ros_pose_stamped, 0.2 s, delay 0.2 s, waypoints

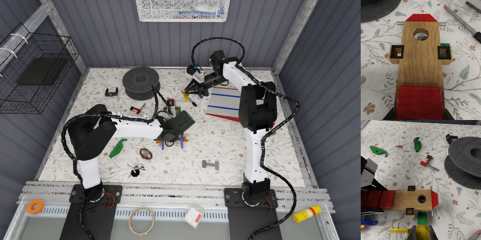R 419 -52 159, -6 86 -50, 100 7 0, 13. L 317 19 60, 76 7 -65, 8 -100 -2, 48. Camera -189 -47 818, 56 3 -83, 3 -100 -1
right_pose: {position: {x: 0.4193, y: -0.0522, z: 0.1591}, orientation: {x: -0.590, y: -0.635, z: -0.341, w: 0.364}}
right_gripper: {position: 0.0126}
left_pose: {position: {x: 0.3175, y: 0.0185, z: 0.0602}, orientation: {x: -0.908, y: -0.032, z: -0.417, w: 0.024}}
left_gripper: {position: 0.0479}

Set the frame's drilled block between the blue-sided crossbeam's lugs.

right_pose: {position: {x: 0.4194, y: -0.0527, z: 0.1587}, orientation: {x: -0.591, y: -0.635, z: -0.342, w: 0.363}}
right_gripper: {position: 0.0000}
left_pose: {position: {x: 0.3185, y: 0.0122, z: 0.0574}, orientation: {x: -0.911, y: -0.027, z: -0.411, w: 0.013}}
left_gripper: {position: 0.0048}
